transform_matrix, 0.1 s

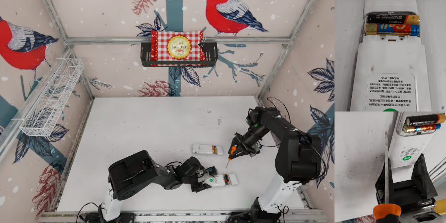R 247 -231 131, -32 59 -74, -95 -21 24, 23. L 167 -128 18, 8 -79 -60, -100 -9 -1, 54. Camera -126 70 885, 64 -1 -77, -1 -100 0
right matrix: 0.010 -0.949 -0.315 0.247 -0.778 -0.205 0.593 -0.231 -0.628 0.239 -0.741 0.131; gripper: 0.023
left matrix: 0.043 -0.996 0.077 0.167 -0.602 -0.087 -0.793 -0.128 0.797 -0.013 -0.604 0.018; gripper: 0.054

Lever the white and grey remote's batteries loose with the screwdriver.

right matrix: -0.061 -0.972 -0.227 0.286 -0.782 -0.095 0.616 -0.218 -0.620 0.216 -0.754 0.143; gripper: 0.012
left matrix: 0.054 -0.997 0.062 0.163 -0.601 -0.082 -0.795 -0.128 0.797 0.005 -0.604 0.017; gripper: 0.046
